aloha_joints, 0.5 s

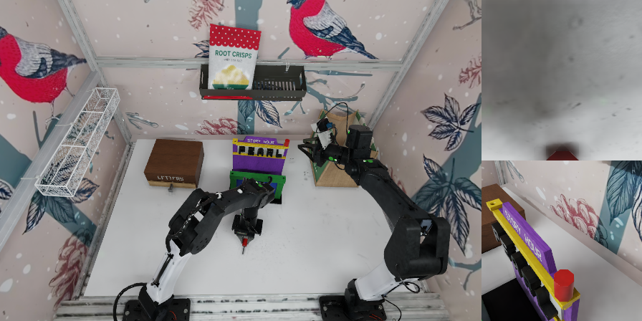R joints 2 92 74 -8 -43 -19, 458 -176 284, 63 71 -31, 75 -66 0, 29. L joints -48 127 94 -72 10 -33, 223 26 23, -31 7 -95, -22 -98 -1, 16. Camera -128 72 919, 63 -3 -78, -2 -100 2
[-0.833, 2.208, 1.632, -1.250, 0.167, -0.578, 0.17, 0.039, 1.604, 1.296, -0.133, -0.754, -0.325, 0.32]

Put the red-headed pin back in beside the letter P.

[-0.833, 2.132, 1.717, -1.366, 0.155, -0.569, 0.00, 0.039, 1.604, 1.296, -0.133, -0.754, -0.325, 0.32]
